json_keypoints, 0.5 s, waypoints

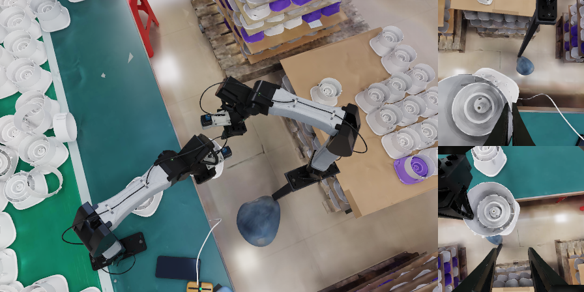R 232 -98 495, 3 48 -88, 100 -10 -2, 52. L 134 -23 446, -1 -47 -89, -100 -3 3, 7. Camera -83 36 1374, 29 -11 -95, -37 -93 0
{"right": {"points": [228.3, -155.3, 600.1, 196.1, -94.8, 495.3, 267.3, -101.7, 493.9]}, "left": {"points": [134.8, 33.2, 551.8, 120.3, -23.1, 446.0, 147.3, -22.2, 445.3]}}

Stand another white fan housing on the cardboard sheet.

{"right": {"points": [239.3, -119.6, 571.1, 204.0, -59.4, 467.1, 276.1, -62.0, 466.1]}, "left": {"points": [133.2, 0.8, 545.3, 121.4, -55.9, 439.7, 141.4, -56.3, 439.6]}}
